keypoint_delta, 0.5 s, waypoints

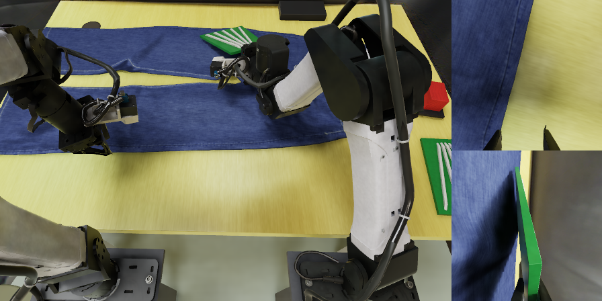R 55 484 605, -24 22 95, -5 -98 21, 10. L -252 479 307, 23 97 7, 29 0 -96, 35. Camera 558, 0 86 52, 100 0 0

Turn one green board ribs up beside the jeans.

R501507499504496501506515498 L500500500499500504501500496
